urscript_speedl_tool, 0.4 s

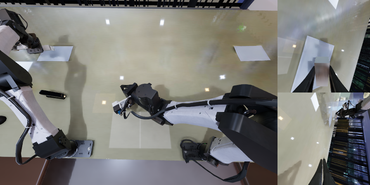R -78 454 231, -72 32 62, -24 -95 21, 0. L -622 468 507, -44 79 43, -26 -57 78, 29. Camera 549, 0 91 41, 100 0 0

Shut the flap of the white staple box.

speedl(in_tool([0.000, 0.000, 0.000, 0.00, 0.00, 0.00]), a=5) # right
rq_move(255) # right
speedl(in_tool([-0.014, 0.009, -0.012, -0.03, 0.45, 0.31]), a=5) # left
rq_move(204) # left
